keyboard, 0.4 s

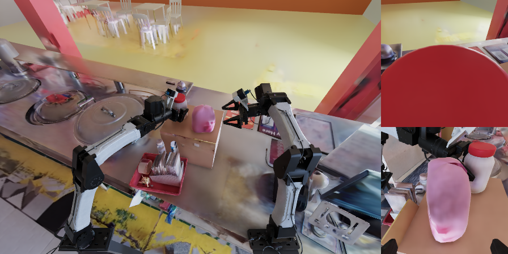R 147 494 528, -96 27 8, 8 1 100, 95. L -69 535 637, 58 26 77, 80 0 -60, 95. Camera 836, -2 74 68, 100 2 0

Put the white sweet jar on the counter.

L> r1 x58
